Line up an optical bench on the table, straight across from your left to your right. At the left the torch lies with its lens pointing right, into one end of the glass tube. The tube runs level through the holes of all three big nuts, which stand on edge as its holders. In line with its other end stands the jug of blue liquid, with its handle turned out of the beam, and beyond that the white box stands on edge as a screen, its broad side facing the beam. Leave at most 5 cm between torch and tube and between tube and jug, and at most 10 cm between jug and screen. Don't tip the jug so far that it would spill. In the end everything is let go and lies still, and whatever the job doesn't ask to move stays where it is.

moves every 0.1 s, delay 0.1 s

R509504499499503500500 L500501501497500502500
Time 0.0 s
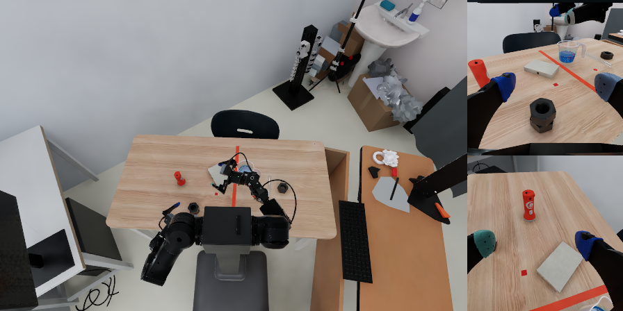C562 R470774372413537534534493594095e541759308 L438786333559500580580499441095e422745261

R517508497499505499500 L502503501494500503500
R527513496498507498500 L502504502491499504500
R530514495498508499500e529492487 L502504502490499505500e488485496
R528513495498508499500e530490490 L502502502491499504500e485484499
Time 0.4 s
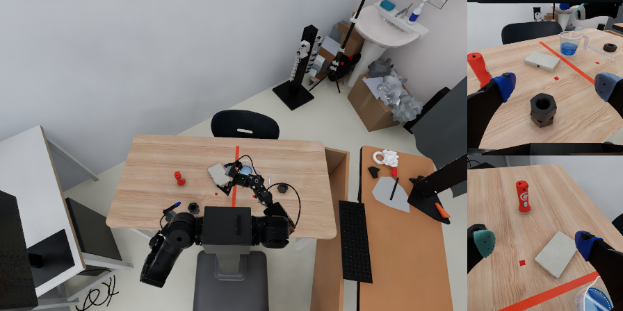C562 R478777372417538541542494590095e545759304 L438787334558510581581498442095e421744259

R528516492498507498500 L504505500490501505500
R527514492497507499500 L504505501490500505500
R531517493497509498500 L502504503490499505500
R521509496498506499500 L501502502493500504500e489489502
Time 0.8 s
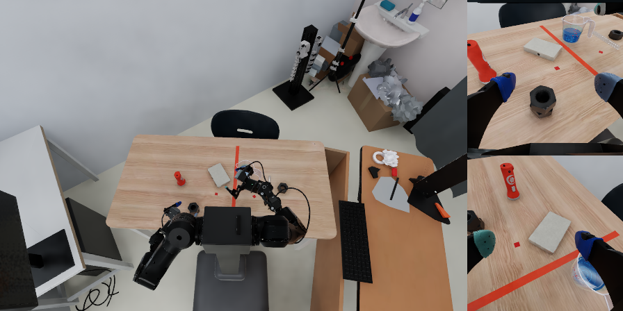C562 R491783370424541550553496585095e555756298 L439789335556526579582495443095e417739259

R521511494498505499481e515491492 L501502501493500504500e486487504
R526512495498508500481e517489491 L503505500490500505500
R533518493497509498490 L504505501489500505500
R520513493497505499500 L502503501493500504500
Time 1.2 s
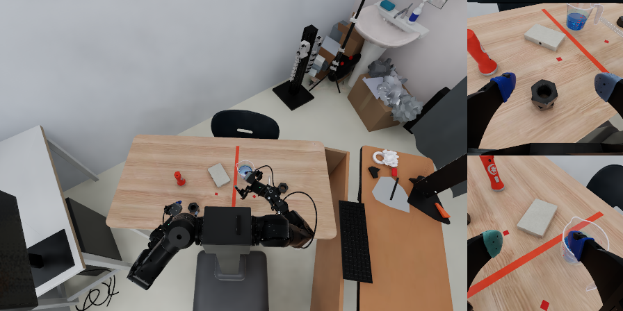C562 R502787369430542558562496578077e560752294 L440791337553539575583494445095e414735259

R522512495497506499500 L501502502493500504481
R527513496498508500500 L501505502490499505481
R535519495497510498500 L502503504490499506489
R523514495497506498500 L502502502494500504500e493495504
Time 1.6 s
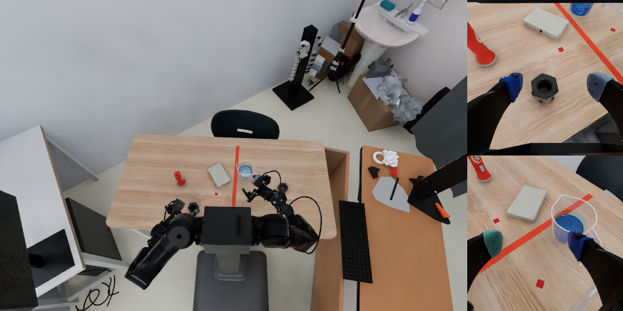C562 R512792367437544563570498571077e563750290 L440792338549552570584493447077e413733260

R522512495497506499500 L501502502494500504500e493495505
R527513496497508500500 L501505501490499505500
R535519495496510498500 L503504502489499505500
R523513496497507499500 L502502503493500503500
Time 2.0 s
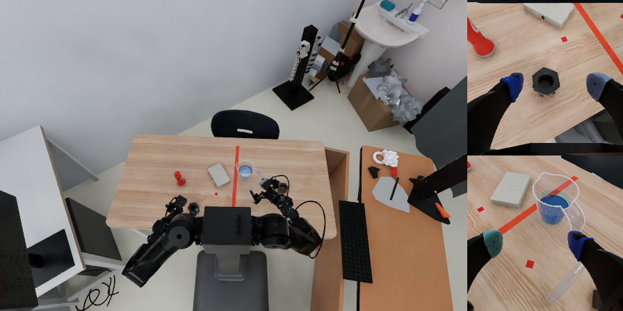C562 R523797366445547569577499563077e565748287 L440794339543564564586493449076e410732262

R522513495498507499500 L502501504494500503500
R528514495498508499500 L501504504491499505500
R535518494496510498500 L503503505490500506500
R523512496497506499500 L503501504494500504500
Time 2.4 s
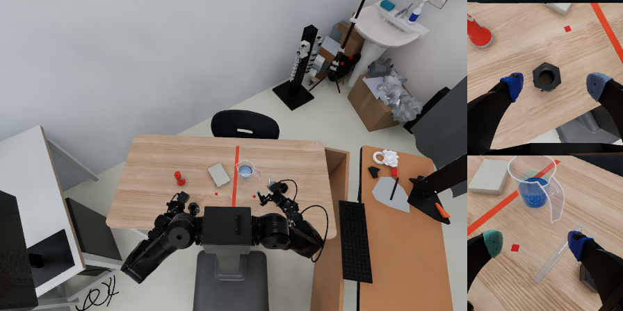C562 R534802364453550573584499554077e566747285 L440796340538574556587493451076e409733265

R522512495497506499500 L502501503494500503500
R528514495497508499500 L501504503491499504500
R534518494497510499500 L502503506491500506500
R523513495498507499500 L502502504494500504500
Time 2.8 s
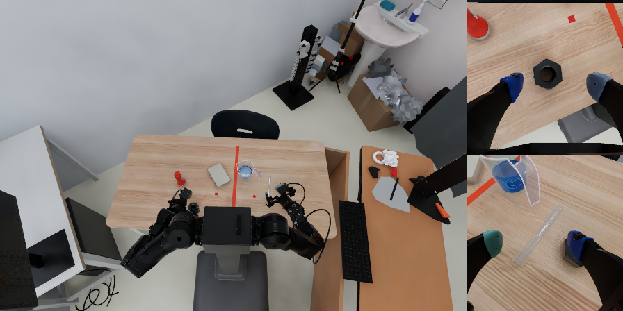C562 R545806363463552577590499544077e566746284 L440797341532582547588493453076e407735270

R522513495497507500500 L502502504493500504500
R526515495497508500500 L501505503489499506500
R527516495497508499500 L502503506490499505500
R521513497498507500500 L503504506488499506500
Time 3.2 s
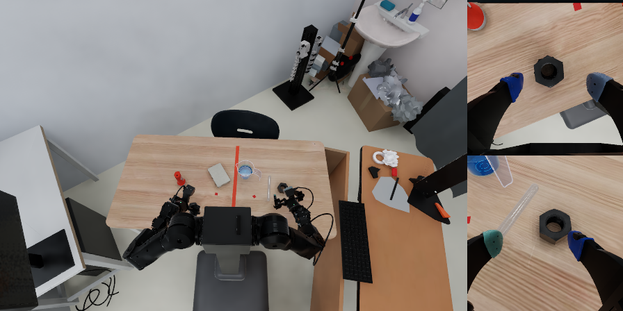C562 R559813360474556578594498533077e566747284 L441798343525591534589493454076e406739277

R518510498498506501500 L502505506486499508500
R510507499499504501500 L501503506491499505500
R502503500 L502504506490499505500
R496501500 L501507505485498508500
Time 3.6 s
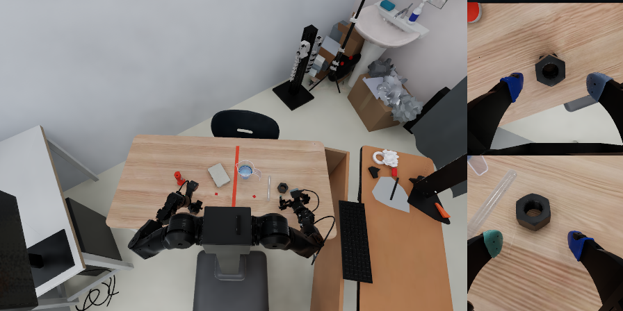C562 R564815359479557579596498527077e565748285 L441800344515597520590495456076e407744286

R496501500 L503506509484498508500
R496501500 L502506509484498508500
R495501500 L502507508485498508500e509504539
R496501500 L502506507486498508500e502492542
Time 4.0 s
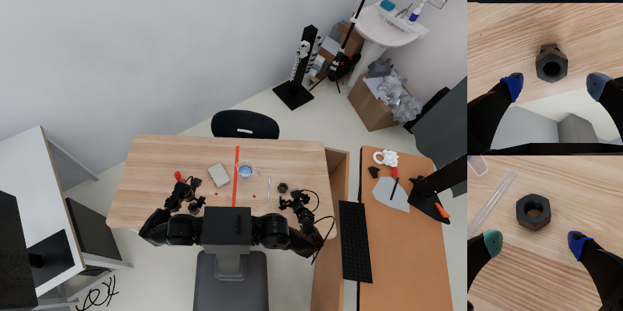C562 R564815359479557579596498527077e565748285 L442802346503600498591496460076e412749299

R498501500 L500504505490499507500
L499504505490499507500
L500505504487499507500
L498503505492500506500
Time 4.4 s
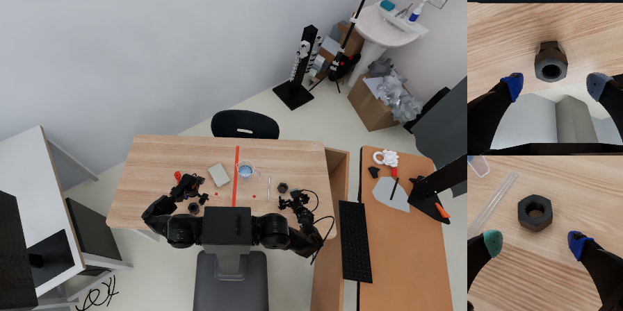C562 R564815360478557579596499527077e565748285 L443804348493597478592498462076e414745313

L498502505495499504500
L500503502494499504500
L500502503496500503500
L500501502
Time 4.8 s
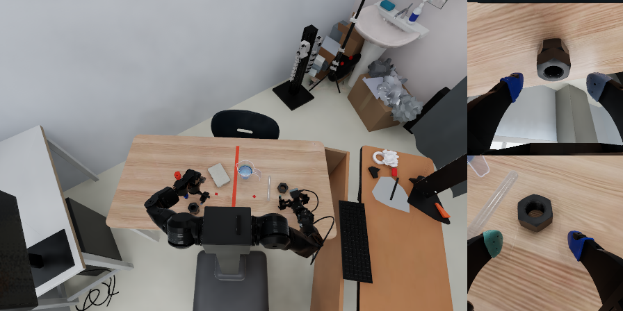C562 R564815360478557579596499527077e565748285 L442805349489595472593500463076e415742320

hold
hold
hold
L500502499497500501500
L500504498495500502500
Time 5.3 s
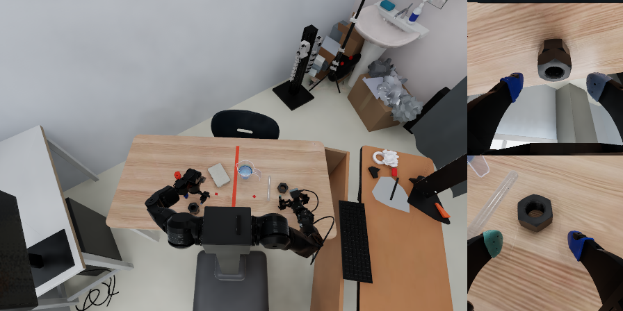C562 R564815360478557579596499527077e565748285 L442806349488594469593500463076e416741323

L498507496492500503500
L497509493489500504500
L495513492490500504500
L495514493493500503500
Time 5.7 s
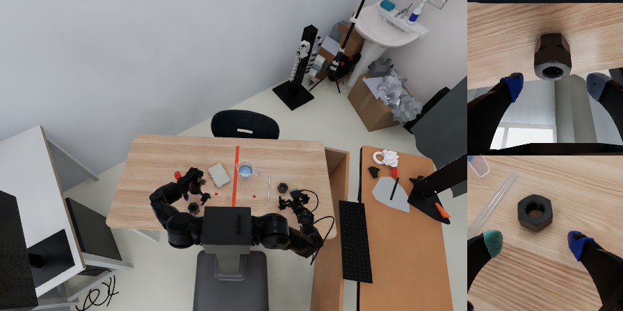C562 R564815360478557579596499527077e565748285 L442808346484590459593499463076e419741326

L496511493496500502500
L498510493
L498510493
L499510493498500500500
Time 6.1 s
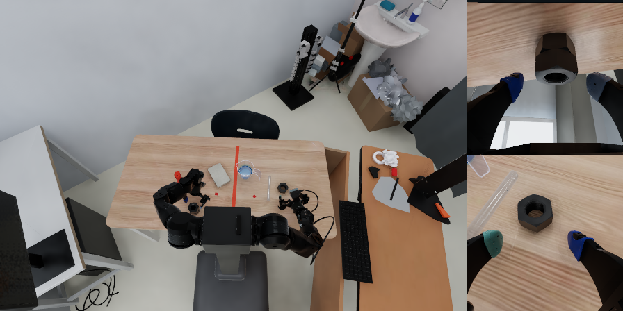C562 R564815360478557579596499527077e565748285 L440812345482587454593500464076e421742327

L499509494
L499507495
L499507495
L498508495
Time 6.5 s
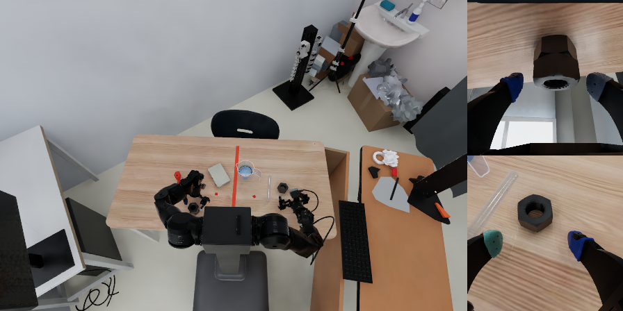C562 R564815360478557579596499527077e565748285 L440815343483587453593499464076e422743326

L499506495e502507494
L500504496500501500460e502506495
L502502498500500499460
L501501499500500500460
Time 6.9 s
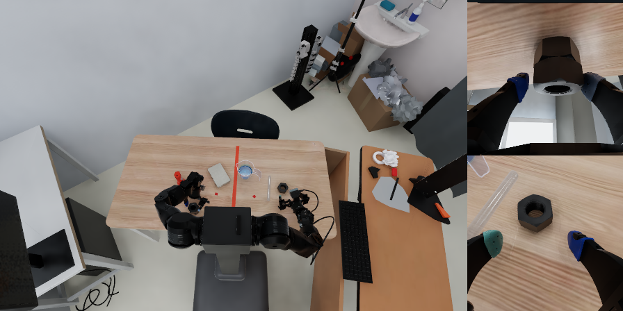C562 R564815360478557579596499527077e565748285 L439816342482587453593500464051e422745325

L500501499500500500460
L500501499500501500460
L500501499499500500460
hold
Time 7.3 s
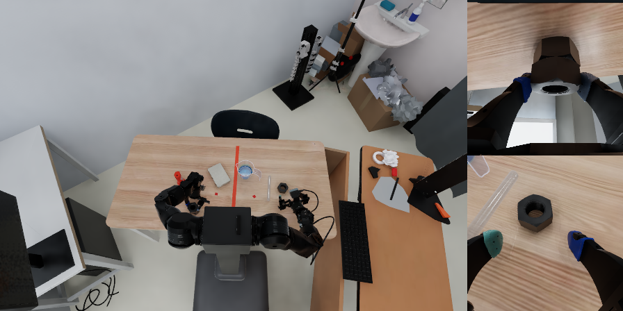C562 R564815360478557579596499527077e565748285 L439816342482587453593500463051e422745325

hold
hold
hold
L501496499501501500490
L502492499
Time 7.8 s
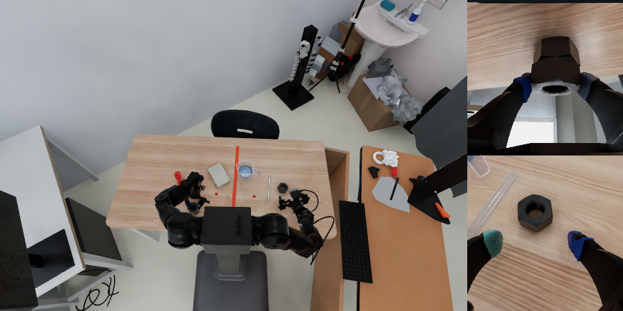C562 R564815360478557579596499527077e565748285 L439816342482587453593500463051e422745325

L508489501503504496490
L509486501505506495490
L516487501509508493490
L521490503511510491490
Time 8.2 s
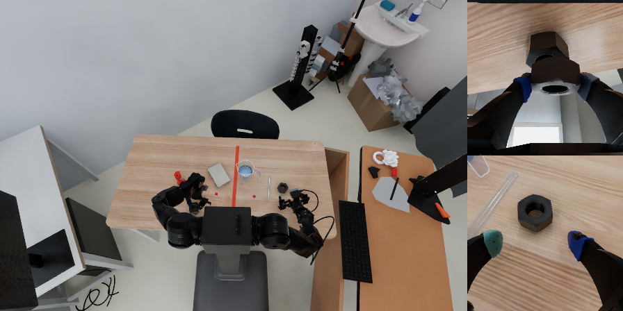C562 R564815360478557579596499527077e565748285 L443813341484590459590497457051e419744324

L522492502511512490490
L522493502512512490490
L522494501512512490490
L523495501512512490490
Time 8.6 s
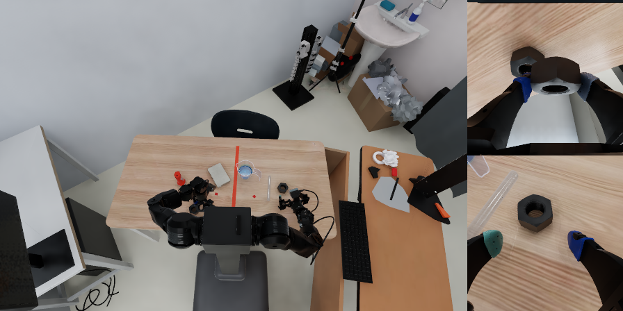C562 R564815360478557579596499527077e565748285 L452811342492597476581493442051e416743321

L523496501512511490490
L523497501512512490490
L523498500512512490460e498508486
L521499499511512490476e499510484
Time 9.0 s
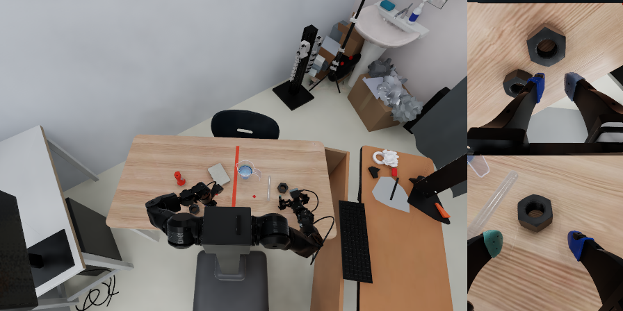C562 R564815360478557579596499527077e565748285 L462810341504600495567493426006e414744317

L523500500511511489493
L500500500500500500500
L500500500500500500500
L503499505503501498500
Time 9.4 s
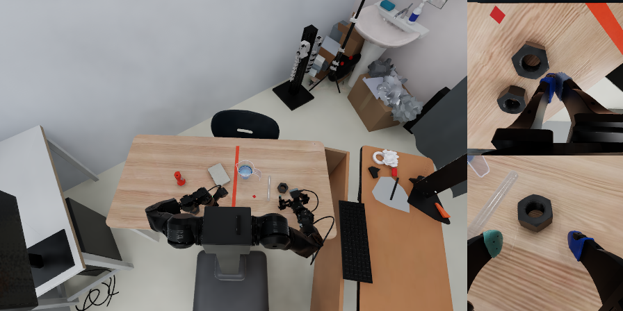C562 R564815360478557579596499527077e565748285 L466810340511599500561493421000e414746314

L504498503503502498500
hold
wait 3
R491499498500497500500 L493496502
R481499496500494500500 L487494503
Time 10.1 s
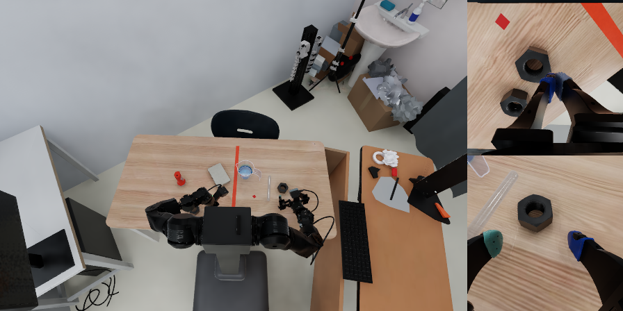C562 R563815360478557579596499528077e565748285 L467810341513599502560494420000e414746314

R470499493500489500500 L478490506500499500540
R465500490499487500500 L475487507501499500540
R471499492499490500500 L478488509502499500540
R471499493499490500500 L480488508501499500540
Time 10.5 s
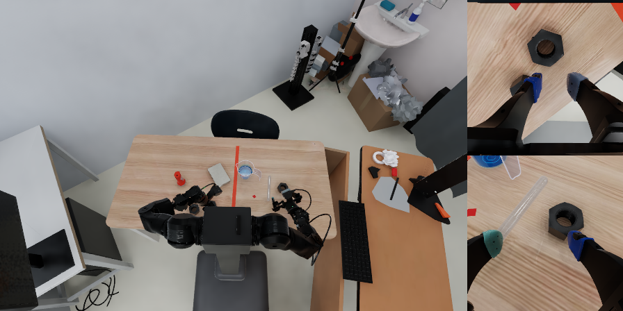C562 R550814358465556575591500542077e565748284 L458806342512599501560494420043e408740311

R467500492500488499500 L476487509501500500532e489488491
R464500491500488500500 L473486510502499500517e489486490
R464500491499488500500 L475488506501499500505
R462500492499487500500 L477489504
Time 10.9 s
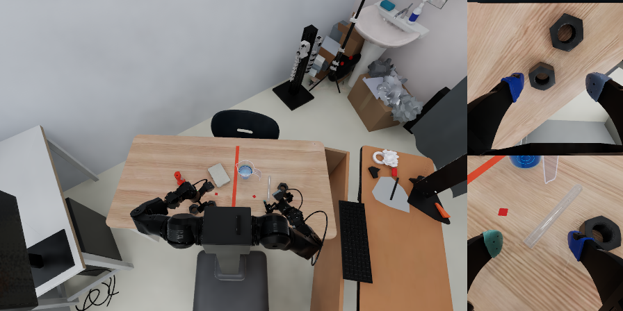C562 R537815355454558568583499556077e564748284 L449802345512599502560494420075e404735308

R463499493500487501500 L479489506
R463498494501488501500 L482491506
R462500493500487500500 L486492507
R462499493500487501500 L488493506
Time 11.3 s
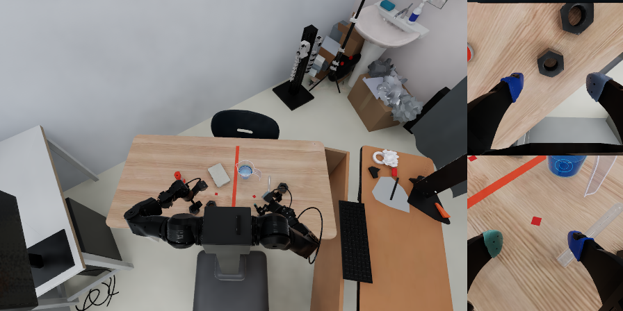C562 R525815353445558560573499568077e563750285 L443799345513599501559493420075e401731306

R463499494500488501500 L492495506
R463500493500488500500 L496497505
R463499493500487501500 L499498504
R463499493500487501500 L499498504
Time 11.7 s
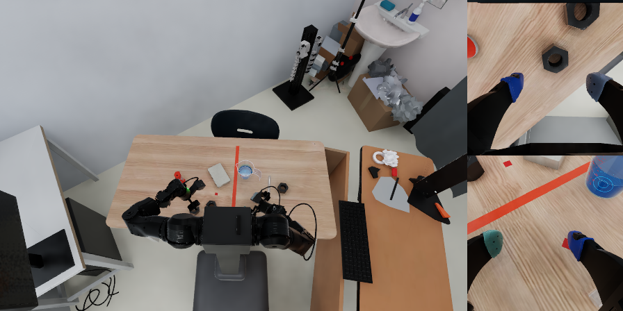C562 R510815351435558549560500580077e560753288 L440798346513599501559494420075e401730305

R464500494500487500500 L499498504
R465500493500488500500 L499498502
R465501493500488500500
R464501493500487500500
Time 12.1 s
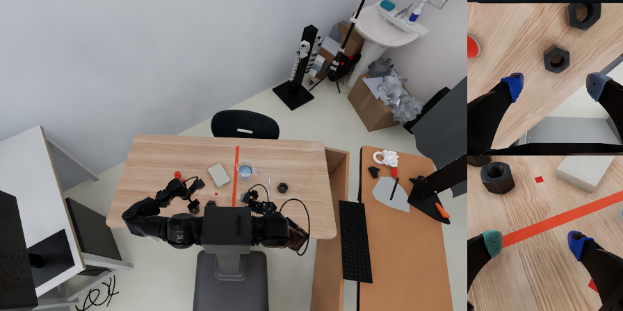C562 R496815348427557537545500589077e555756293 L440798347513599502560494420075e401729305

R465501494500488500500
R470501495500490499500
R476502494499491499500e491502516
R481501495500493500500e494500516
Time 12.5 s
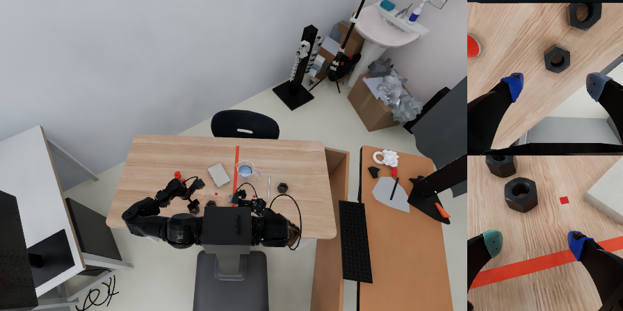C562 R482815346421557525530500595077e549759298 L440797347513599502560494420075e401729305

R485502497500494499500
R487501497500496500500
R490500498500497500500
R493502498499497499500
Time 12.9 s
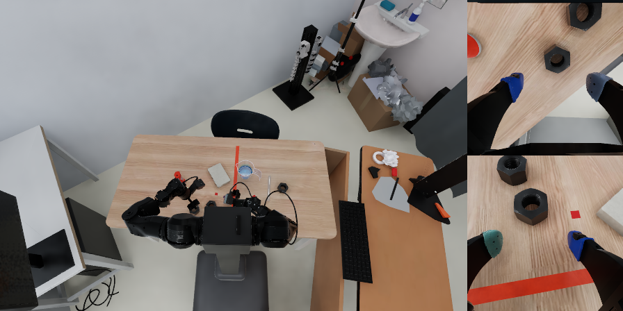C562 R476815345420557519523500597077e547759302 L440797347513599502560494420075e401729305

R493501499500497500500
R492501498500497500500e498498510
R493501497500497500500e499497511
R494501499
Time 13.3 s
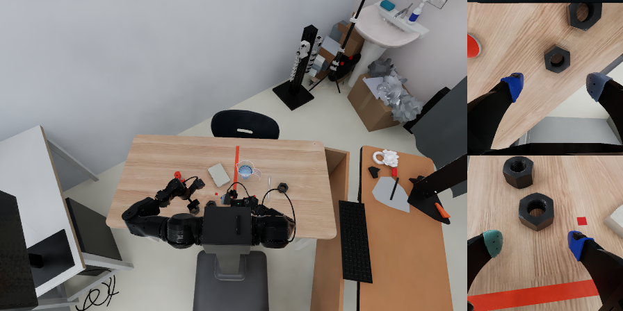C562 R473816344419557515519501598077e545759305 L440797347513599502560494420075e401729305

R497501500
hold
hold
hold
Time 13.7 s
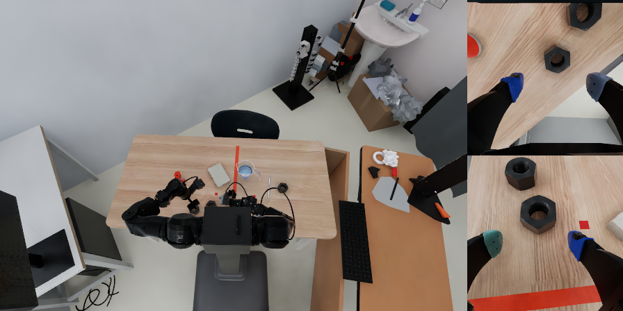C562 R472816344419557514517500598077e544759306 L440797347513599502560494420075e401729305

R496503501
R491506502
R486509502
R486510503
R489509503
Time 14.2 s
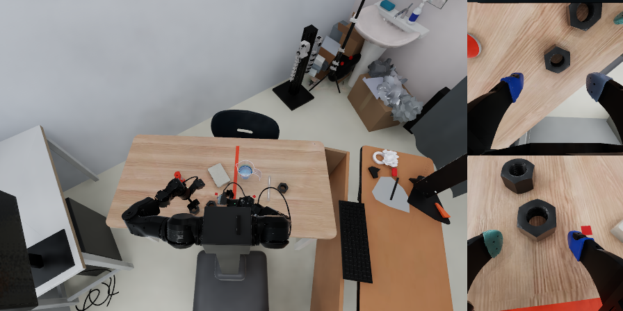C562 R468818345419557514518501598077e541760308 L440797347513599502560494420075e401729305

R492508502
R494507502
R494505501
R494505502
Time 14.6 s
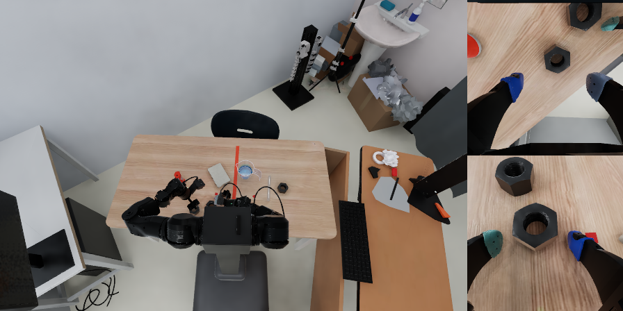C562 R464821346419557514518501598077e535760309 L440797347513599502560494420075e401729305

R495504501
R495504501
R495504501
R496503500
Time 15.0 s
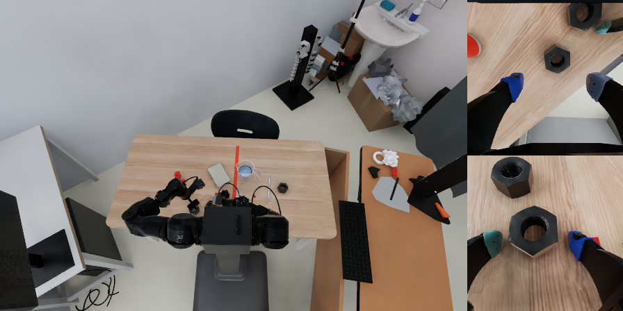C562 R462823347419557514518501598077e532760311 L440797347513599502560494420075e401729305

R499502500501500499460
R501501500501500499460
R500500499500499500460
R501500500500499500460
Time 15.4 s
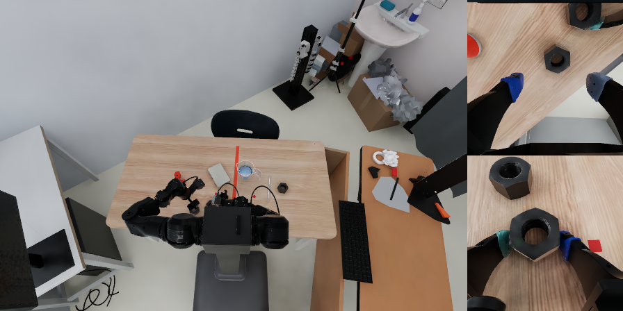C562 R462823347419557515518500598051e531760311 L440797347513599502560494420075e401729305

R501500500500500500460
R500500500500500500460
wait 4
R501497499
R502493499499501500490
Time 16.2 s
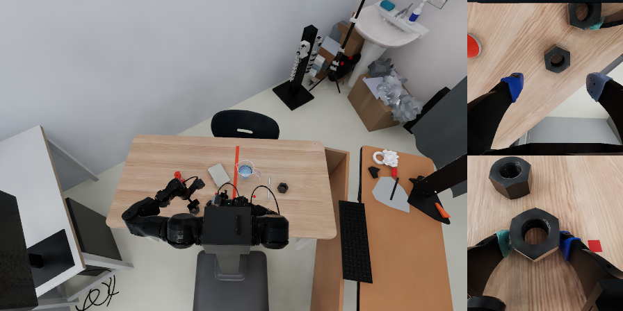C562 R462823347419557515518500598051e532760311 L440797347513599502560494420075e401729305

R504488500496505502490
R504484500493508505490
R505484500490510507490
R507486500488512507490
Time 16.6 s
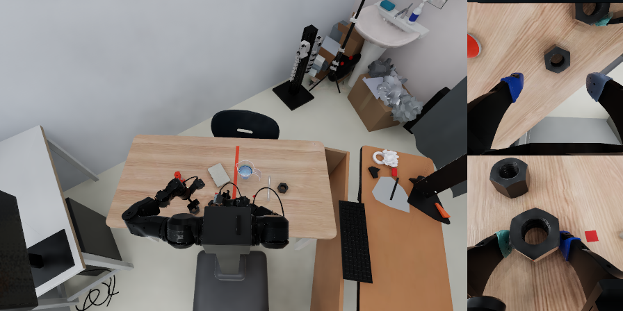C562 R464820346420558516525507597051e536761308 L440797347513599502560494420075e401729305

R510489500487513507490
R511490499487514508490
R511490499487514507490
R512491500487514507490e514498491
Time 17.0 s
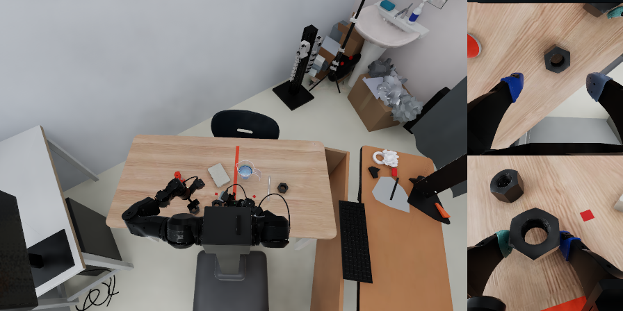C562 R470818346420556521541526587051e540761302 L440797347513599502560494420075e401729305

R511491501487514507490e513497492
R512493500488513506490
R511492500488514507490
R511492499487514507490
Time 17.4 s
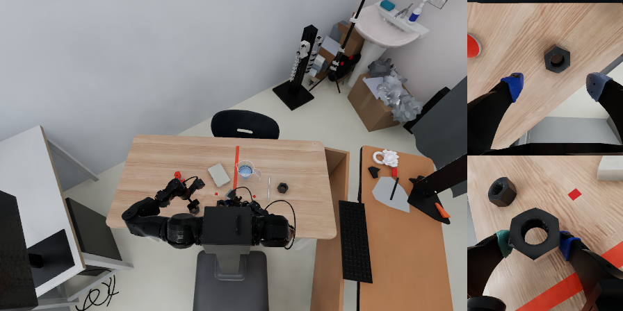C562 R475817345420555526554545571051e545761298 L440797347513599502560494420075e401729305

R512493500487514507490
R512493501488514507490
R512494501488514507490
R512494500487514507490
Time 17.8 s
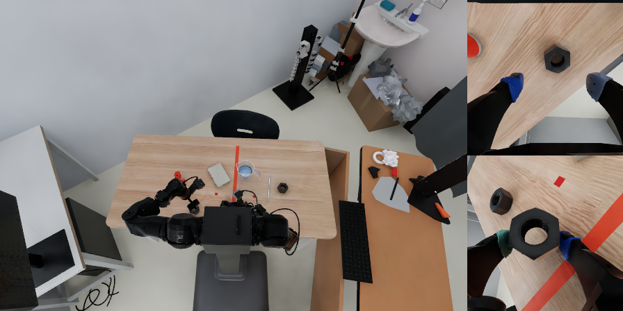C562 R481816344422554532562561549051e547760292 L440797347513599502560494420075e401729305

R513495500487514506490
R512495500488514506490
R512494501488514507490
R512494501487514507490
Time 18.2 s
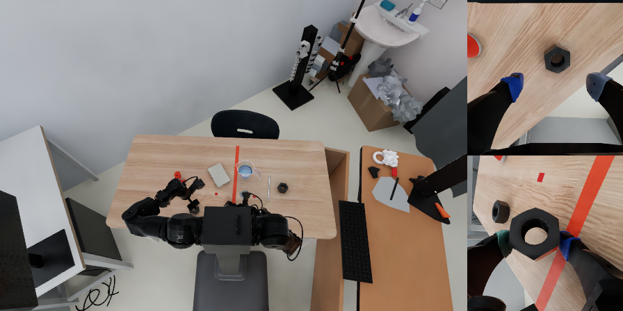C562 R487815344425555537565572524051e549759287 L440797347513599502560494420075e401729305

R513495501488514506490
R513495501488514506490
R513495500488513507490
R513494500488513507490e493500481
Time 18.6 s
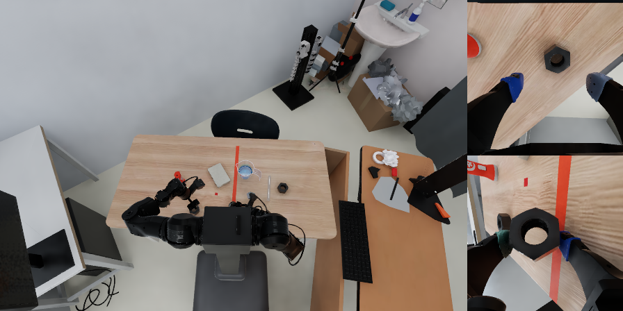C562 R492815343429557541561579496051e550758283 L440797347513599502560494420075e401729305

R513495500488514506490e489501479
R511494502488515507490
R510493501488514507490
R511493502488514506490e488501485
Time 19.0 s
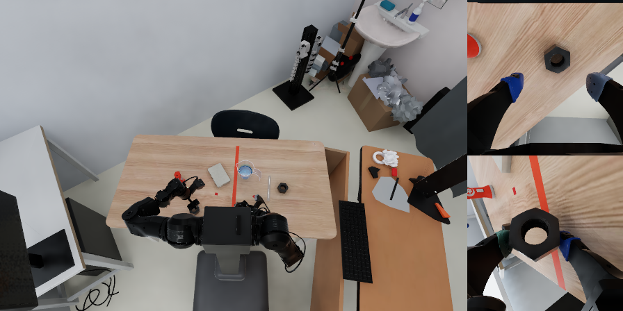C562 R500815342434561544551579466051e548758276 L440797347513599502560494420075e401729305

R511493501488514507490e484502484
R511494501488515508490
R512494502488515507490
R511494501488514506490
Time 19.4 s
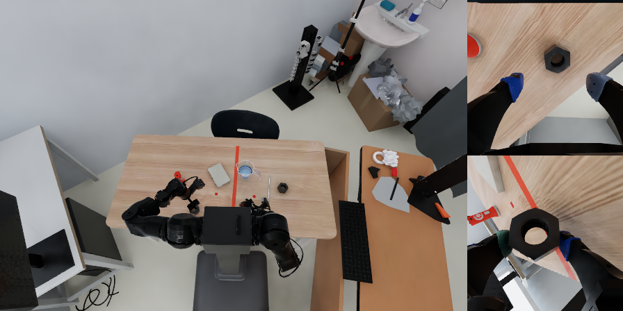C562 R506815341439565544537573443051e543758271 L440797347513599502560494420075e401729305

R510493502489514507490
R512494502489514507490
R512494502488514507490
R512494502488514507490
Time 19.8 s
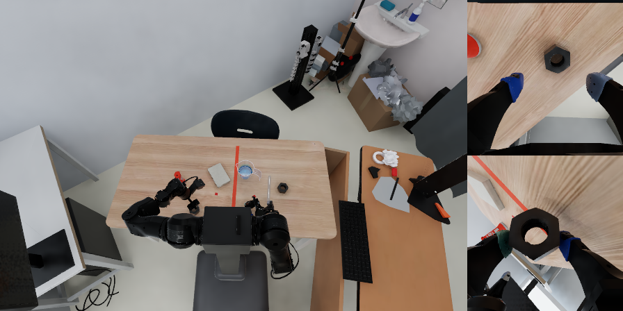C562 R510815340442569544521564426051e538758269 L440797347513599502560494420075e401729305

R510496502490514507490
R509498502491512506490
R503497501495507505490
R501499502498504504490e483503503
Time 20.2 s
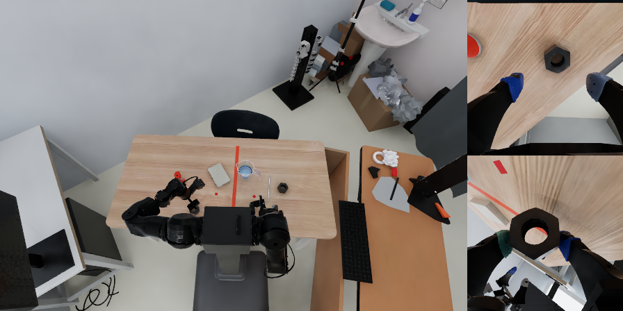C562 R515815339445572542504553415051e533759269 L440797347513599502560494420075e401729305

R500501503498504504490e481504505
R501503504498505504490
R500500504499503502490
R498501503
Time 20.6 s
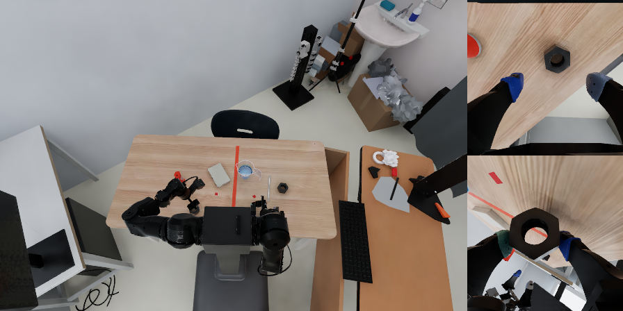C562 R517817339446573541498548412051e528760270 L440797347513599502560494420075e401729305

R497502503e486503506
R498503503e485503507
R496499504501501504490
R497497504502501502490
